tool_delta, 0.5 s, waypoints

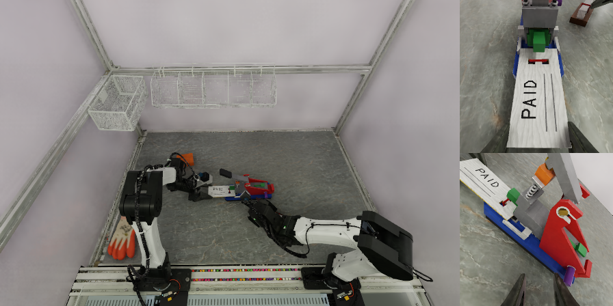R 96 794 379, -23 55 80, 71 -47 53, 30. L -99 841 456, 84 54 3, 5 -3 -100, 56. Camera 881, -1 78 63, 100 1 0

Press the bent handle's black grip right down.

R500500500500500500501 L497499473501501502497
